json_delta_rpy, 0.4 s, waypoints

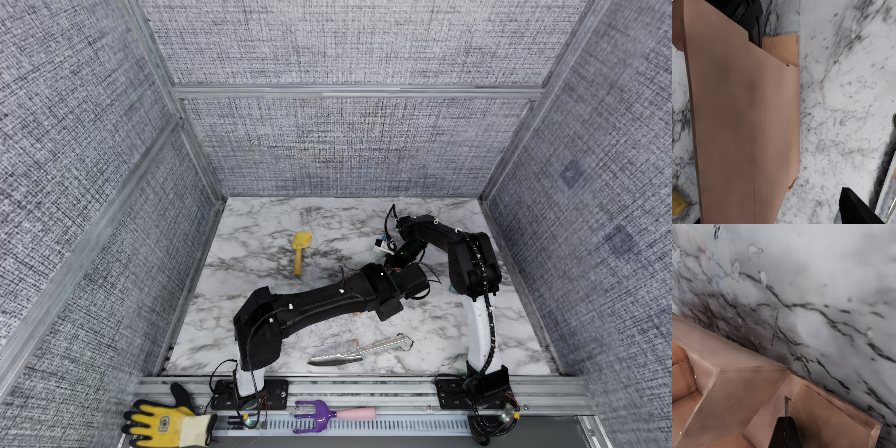R 347 -96 13, -32 56 -77, 37 -67 -64, 0. L 216 -56 147, 42 -12 -90, -82 -46 -32, 60. Camera -124 72 881, 64 0 -77, 0 -100 0

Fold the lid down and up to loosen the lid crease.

{"right": {"position": {"x": 3.7, "y": -4.1, "z": -6.5}, "rotation": {"roll": -3.9, "pitch": -1.9, "yaw": 0.5}}, "left": {"position": {"x": -2.6, "y": -3.6, "z": -1.3}, "rotation": {"roll": 1.0, "pitch": -1.6, "yaw": 0.0}}}
